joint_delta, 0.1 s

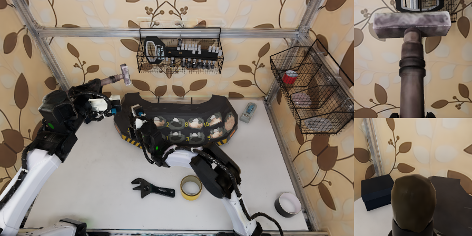R joints 50 124 81 42 17 4, 437 137 203, 84 55 -3, 54 -84 -7, 24. L joints -13 68 69 -2 0 92, 395 215 417, 98 -22 -2, -1 5 -100, 21. Camera -133 -55 881, 64 1 -77, 1 -100 0

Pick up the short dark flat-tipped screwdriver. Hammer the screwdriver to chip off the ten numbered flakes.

R501525522478496501476 L505507481512515504479
